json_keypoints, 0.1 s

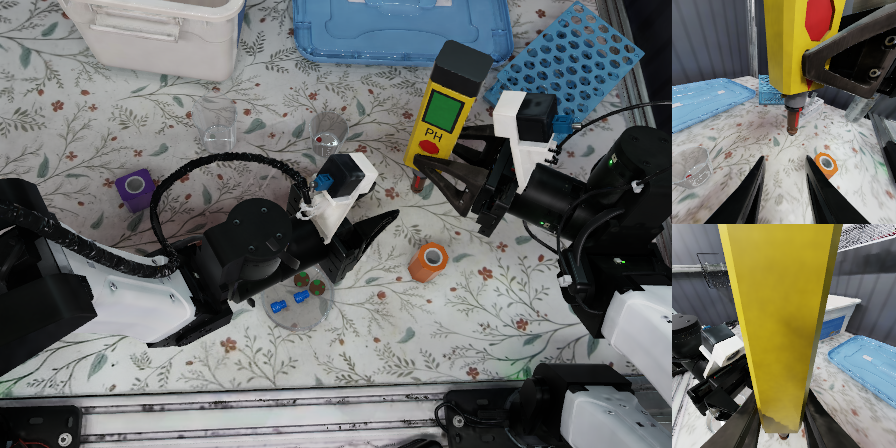R 261 -164 196, 49 86 -11, 86 -50 -8, 35. L 236 -120 112, 49 -86 -17, -85 -51 14, 39. Camera -1 3 694, 34 -12 -93, -4 -99 11
{"right": {"points": [202.4, -267.5, 209.7, 237.7, -150.0, 198.8, 284.9, -177.5, 194.2]}, "left": {"points": [177.9, -17.1, 132.8, 210.9, -135.1, 116.6, 261.4, -104.9, 108.3]}}

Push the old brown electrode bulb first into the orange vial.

{"right": {"points": [202.6, -267.5, 209.8, 252.7, -158.8, 197.3, 269.9, -168.7, 195.5]}, "left": {"points": [180.1, -23.5, 147.4, 212.1, -142.7, 142.0, 262.6, -114.5, 134.2]}}
